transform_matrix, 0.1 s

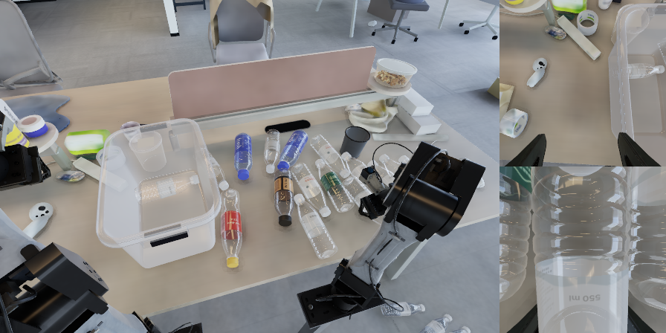R 215 -449 23, 33 5 -94, 10 -99 -1, 64. L 305 387 340, 54 3 -84, 6 -100 0, 69. Camera -115 45 719, 65 -18 -74, -26 -97 0
right matrix: 0.939 0.104 0.329 0.215 0.094 -0.995 0.045 -0.449 0.332 -0.012 -0.943 0.023; gripper: 0.064
left matrix: 0.836 0.062 0.545 0.305 0.054 -0.998 0.032 0.387 0.546 0.003 -0.838 0.340; gripper: 0.069

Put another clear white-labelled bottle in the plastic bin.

right gripper: 0.053
left matrix: 0.836 0.061 0.546 0.305 0.053 -0.998 0.031 0.387 0.546 0.003 -0.838 0.340; gripper: 0.070
